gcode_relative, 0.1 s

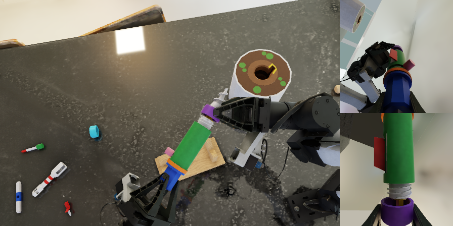R 209 -89 309, 20 94 28, -47 -16 87, 39. L 106 35 280, 64 -74 22, 29 50 81, 30. Camera 5 8 844, 39 -2 -92, -24 -97 -8

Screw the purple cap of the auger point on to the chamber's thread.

T1 G91 G1 X-1.8 Y1.9 Z-0.4 A0.2 B-0.1 C0.0 S0.0
T2 G91 G1 X0.0 Y0.0 Z0.0 A0.0 B0.0 C0.0 S0.0
